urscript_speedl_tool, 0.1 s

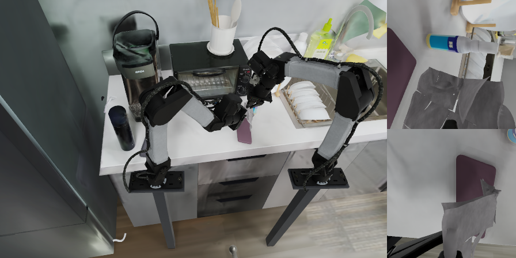R 228 751 750, -30 95 11, 95 30 -3, 8. L 214 790 743, 63 47 61, 40 -88 26, 0. Camera 902, 0 77 64, 100 0 0

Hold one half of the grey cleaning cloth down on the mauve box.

speedl(in_tool([-0.004, 0.000, 0.000, 0.00, 0.00, 0.00]), a=5) # right
rq_move(244) # right
speedl(in_tool([0.000, 0.000, 0.000, 0.00, 0.00, 0.00]), a=5) # left
rq_move(255) # left
